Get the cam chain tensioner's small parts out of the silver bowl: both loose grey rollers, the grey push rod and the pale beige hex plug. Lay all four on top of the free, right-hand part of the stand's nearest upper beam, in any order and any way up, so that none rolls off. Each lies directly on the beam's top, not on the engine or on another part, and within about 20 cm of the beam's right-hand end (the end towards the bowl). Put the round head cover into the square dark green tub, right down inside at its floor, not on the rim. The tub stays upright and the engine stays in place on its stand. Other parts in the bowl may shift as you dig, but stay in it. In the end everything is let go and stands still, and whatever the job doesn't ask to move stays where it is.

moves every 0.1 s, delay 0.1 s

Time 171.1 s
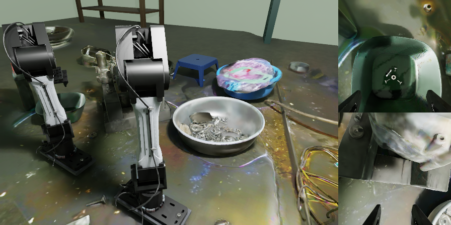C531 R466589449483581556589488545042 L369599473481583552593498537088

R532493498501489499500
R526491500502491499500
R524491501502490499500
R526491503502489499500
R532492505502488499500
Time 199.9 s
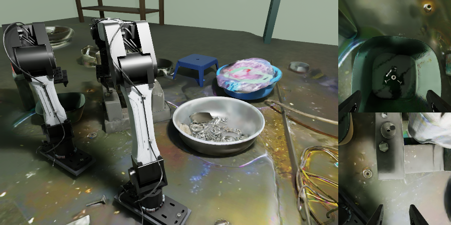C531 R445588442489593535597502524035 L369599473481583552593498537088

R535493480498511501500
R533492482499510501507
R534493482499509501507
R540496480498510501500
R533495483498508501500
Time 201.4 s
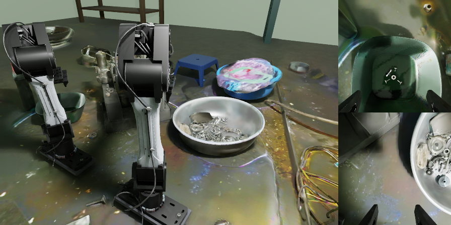C531 R491593429504597525598502479049 L369599473481583552593498537088

R534505485499506502500
R527501490500504502500
R524503492500503501506
R525507494500503501506
R531512493499505502500
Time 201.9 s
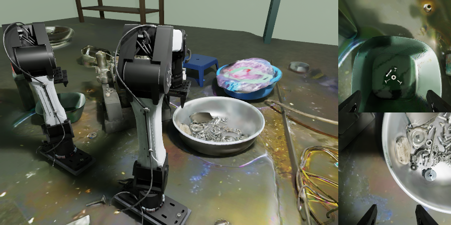C531 R505597424506597522595501469053 L369599473481583552593498537088

R526511494499504502500
R525513496498504502500
R525515497498504502500
R531518497498506502500
R525515497499505502500
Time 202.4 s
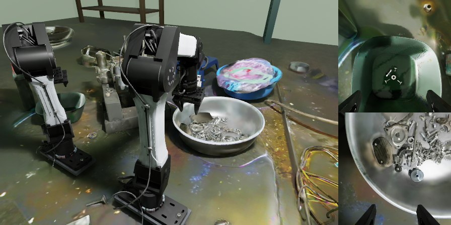C531 R518602422508598518591500458055 L369599473481583552593498537088

R522517497499505502507
R522520496498506501507
R527526495498508501500
R521521495498506501500
R513523495499503501500
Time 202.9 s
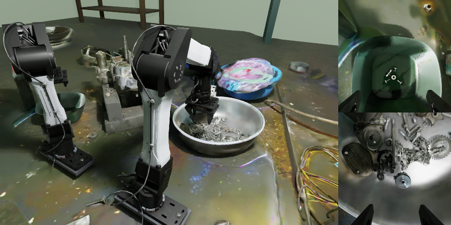C531 R529612420508599513585500447061 L369599473481583552593498537088

R506524496
R504527494
R504519495
R502514498
R500511500502498499500
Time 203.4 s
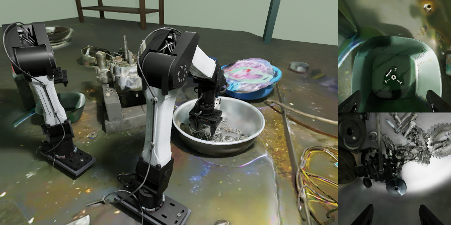C531 R532622417508599511583500445061 L369599473481583552593498537088

R497513498
R497511497
R498509498
R498508499
R498508498
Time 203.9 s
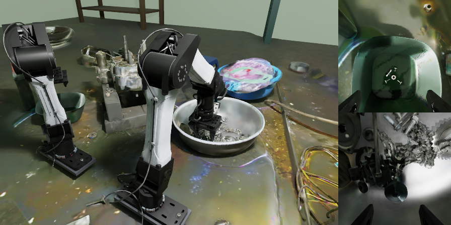C531 R532626416509599512583500445061 L369599473481583552593498537088

R497508497
R497508497
R497505498
R498502499
R498500499
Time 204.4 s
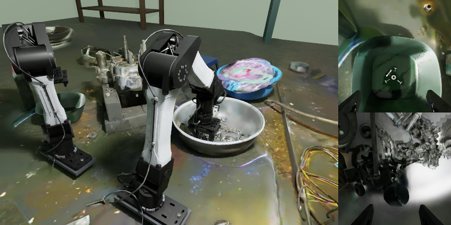C531 R532629416509599513583500445061 L369599473481583552593498537088

R498500498
R497500498
R497500498
R497500497
R497500498
R497500497
R497500498
R497500498
R497500498
R497500498
R497500498
R497500498
R498500498
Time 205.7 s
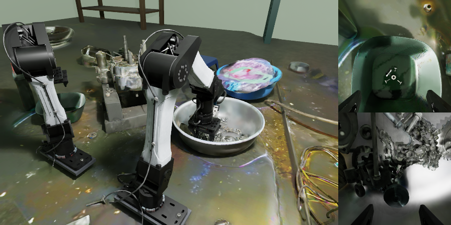C531 R532629416509599513584499446061 L369599473481583552593498537088

R498500498
R498500499
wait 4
R499503499
R499506499
R499506500
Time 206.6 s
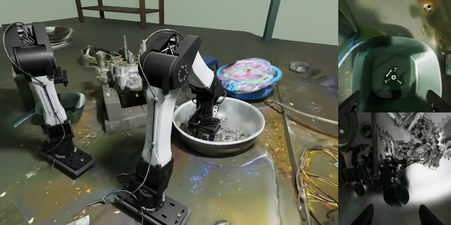C531 R531630415509599512584499446061 L369599473481583552593498537088

R500507501501500500495
R501508503501500500495
R502507503501500500494
R502508504
R502507504
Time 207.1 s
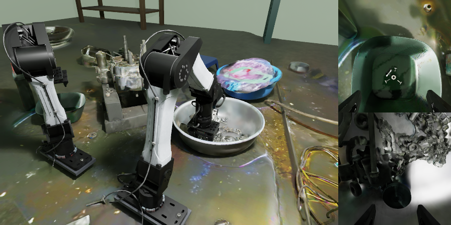C531 R531632414508599511584499446055 L369599473481583552593498537088

R502508504
R502509504
R502509504
R502509504
R502506504
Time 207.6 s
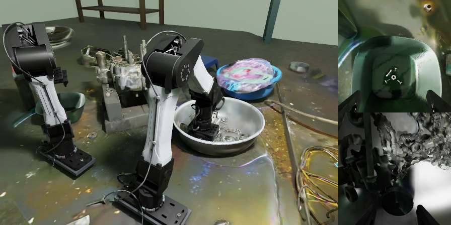C531 R531635414507599511584499446054 L369599473481583552593498537088

R502503504
R502501504
R502501504
R502501503
R502501503
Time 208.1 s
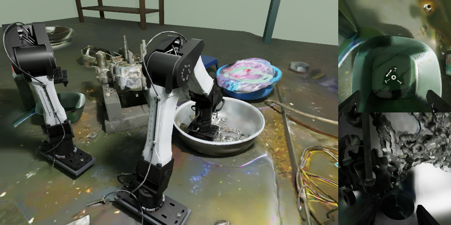C531 R531636415508599511584499446054 L369599473481583552593498537088

R501501503
R501501503
R501501503
R501501503
R501501503
R501501502
R501500502
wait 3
R501500502
R502500503
R502499503501500500495
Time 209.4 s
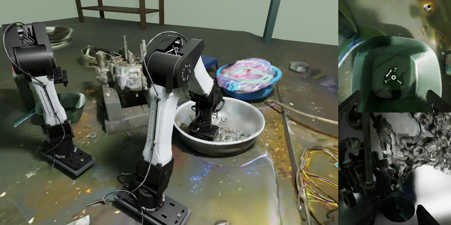C531 R531637415508599512584500446054 L369599473481583552593498537088

R502498503501500499495
R502497503501500499492
R502497503501500499492
R502497503501500499492
R502497503501500499492
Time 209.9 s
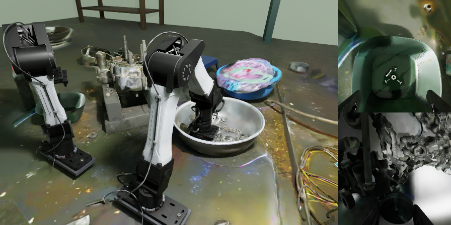C531 R531637415508599511584500446043 L369599473481583552593498537088

R502497503501500499495
R502497503501500499495
R502497503501500499506
R502497503
R502497503
R502497503
R502497502
R502497502
R502498502
R502498502
R502498502
R502498502
R502497502
R502497502
R502498502
R502498503
R502498503
R502498503
R502498502
R502498502
R501498502
R501498502
R501498502
R501498502
R502498502
R501498501
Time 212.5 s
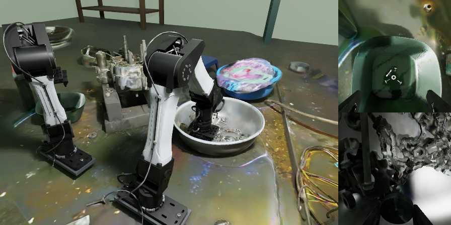C531 R531637415508599512584500446043 L369599473481583552593498537088

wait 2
R502493502
R502487503
R503475505
R503465506
R495453507500498500500
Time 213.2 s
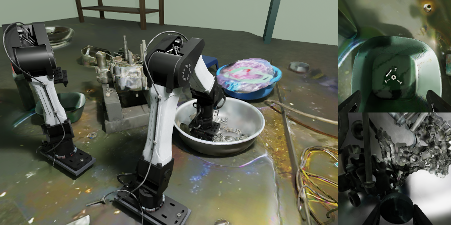C531 R533633418509599513584499446043 L369599473481583552593498537088

R485446504499496501500
R465448502498489501500
R449453500497482502500
R437460498497478502500
R435464497497477501500
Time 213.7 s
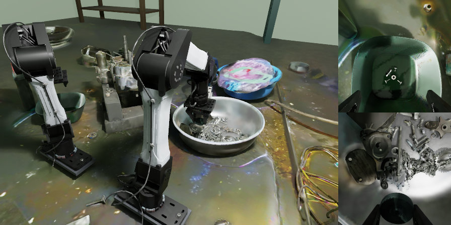C531 R525613425510598519591499458043 L369599473481583552593498537088

R442471497497480501500
R450476497497483501500
R456480497497486501500
R470487495497490500500
R469487496498490500500
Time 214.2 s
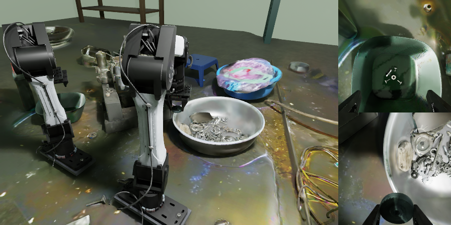C531 R504602428505598521599499483043 L369599473481583552593498537088

R467486497499489500500
R461483500500487499500
R457483502501485499500
R458484501501485499500
R460486501500485499500
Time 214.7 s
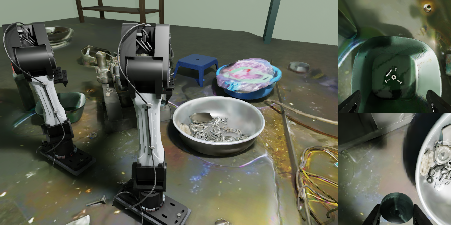C531 R488597431501597523600499502043 L369599473481583552593498537088

R475491498499491499500
R474494500498491498500
R470498500497489498500
R463498503498487497500
R471500501498489498500
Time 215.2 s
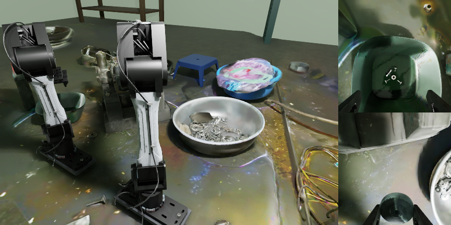C531 R474591434497597526598498519043 L369599473481583552593498537088

R473500501498489497500
R471499503498488497500
R464497506498486496500
R471500503498489497500
R473501503498488496500
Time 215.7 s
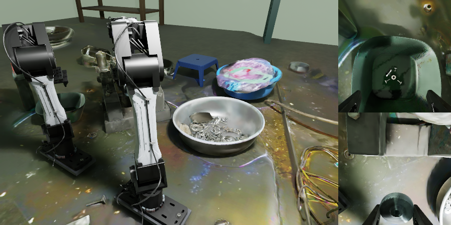C531 R458589437493596526593497536043 L369599473481583552593498537088

R473502504498486496500
R472502507499485496500
R467504511498486496500
R468507513497488496500
R477507511497492496500
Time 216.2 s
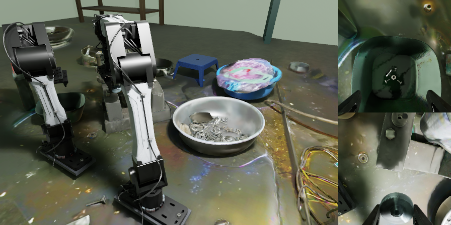C531 R445587441490596527586495551043 L369599473481583552593498537088

R486514515495495495500
R493517518494498495500
R495518522494499495500
R499523515494500495500
R502523508494500496500
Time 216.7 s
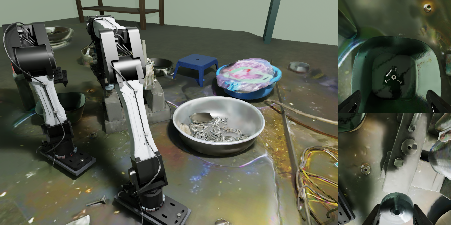C531 R437590451490596524583495556043 L369599473481583552593498537088

R504520505495500496500
R504517506496500497500
R504514504497500497500
R505514502497500497500
R504515501498500497500
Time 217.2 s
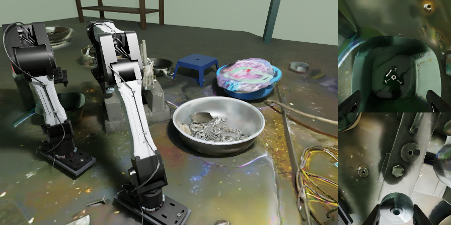C531 R436595454491597521582495556043 L369599473481583552593498537088

R504517501498500498500
R504520501498500497500
R505521500497500497500
R505517501498500498500
R505514500498500498500
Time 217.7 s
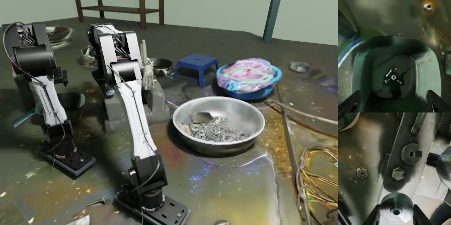C531 R436597454491597521582495557043 L369599473481583552593498537088

R505513499497500497500
R505510499497500498500
R505510499497500498500
R505510498497500498500
R505510498497500498500
R504510498497500498500
R504510498497500498500
R504510498497500498500
R504510498497500498500
R504510498497500498500
R504510498497500498500
R504509498498500498500
R503507498
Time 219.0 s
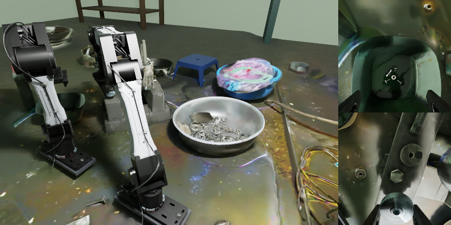C531 R436599455492597521582495557043 L369599473481583552593498537088

R502504498
hold
hold
hold
hold
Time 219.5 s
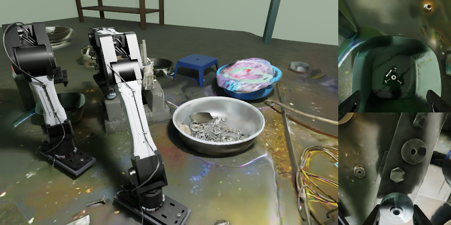C531 R437601454492598519582495557043 L369599473481583552593498537088

hold
R500498501
R500498501
R500497500
R500500500
R500504500
R500504500
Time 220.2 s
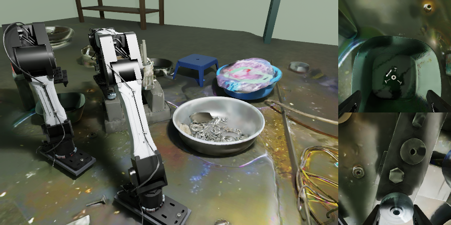C531 R437602454493598519582495557043 L369599473481583552593498537088

R500503500
R499501501
R499500501
hold
hold
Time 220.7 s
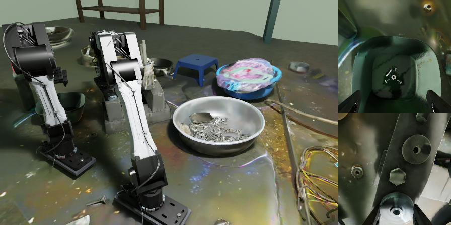C531 R437604454493598519582495557043 L369599473481583552593498537088

R500500501501500500514
R500500501501500500513
R500499501500500500508
R499498500
R499498500
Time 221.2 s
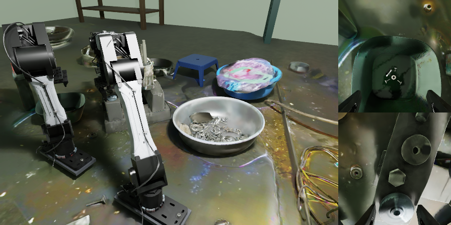C531 R437604454493598519582494557055 L369599473481583552593498537088

R499498500
R499498500
hold
R499498500
R499498500
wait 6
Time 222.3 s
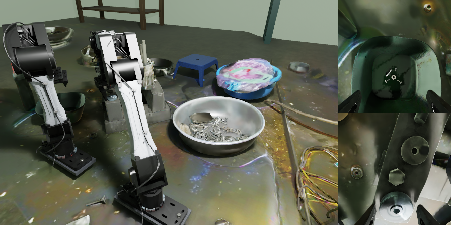C531 R437603454493598520582494557055 L369599473481583552593498537088

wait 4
R500493500
R500486500
R500474498502500502500
R500467494504500503500
R500467487509499507500
R500462483516499511500
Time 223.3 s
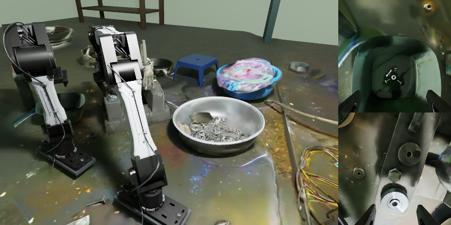C531 R437599455493597521582494557055 L369599473481583552593498537088

R499455481522498515500
R494450487527498519500
R491458497525498517500
R490469501520499514500
R489480506514499510500
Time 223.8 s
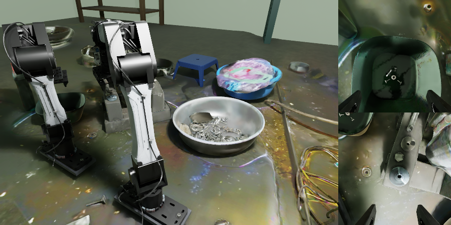C531 R439587446480590540582493556055 L369599473481583552593498537088

R491487505509499507500
R493489503506499506500
R494489501505500505500
R496490500504500504500
R496491499504500504500
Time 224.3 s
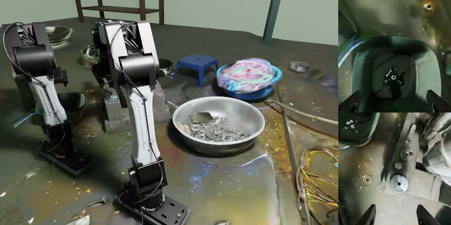C531 R438585448476586545582493557055 L369599473481583552593498537088

R497491498504500504500
R497491498504500504500
R497491498504500504500
R497489498504500504500
R497489498504500504500
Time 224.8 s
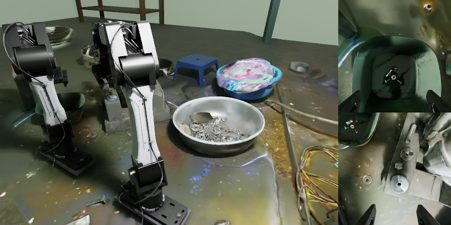C531 R438586448476586545582493556055 L369599473481583552593498537088

R497489498504500504500
R497489498504500504500
R497489498504500504500
R497489498504500504500
R497489498504500504500
R497489499503500503500
R497492500502500502500
R498497500
hold
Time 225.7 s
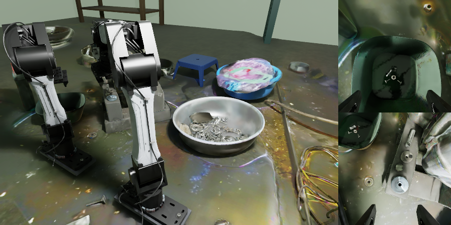C531 R437583447474584548582494556055 L369599473481583552593498537088

hold
hold
hold
hold
hold
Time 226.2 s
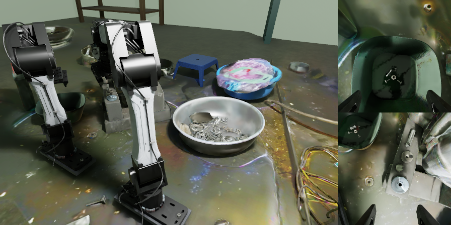C531 R437583447473584548582494556055 L369599473480583552593498537088

hold
hold
hold
hold
hold
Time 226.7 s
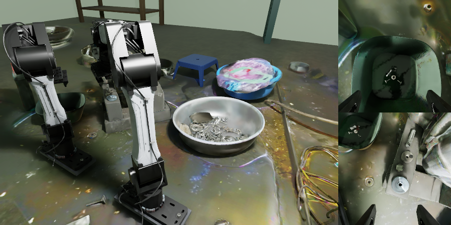C531 R437583447473584548582494556055 L369599473480583552593498537088

hold
hold
hold
hold
hold
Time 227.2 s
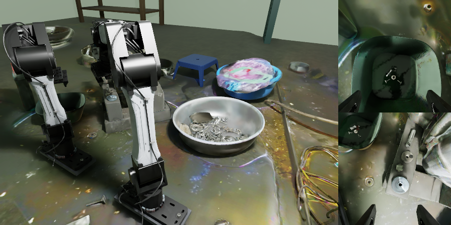C531 R437583447473584548582494556055 L369599473480583552593498537088

done
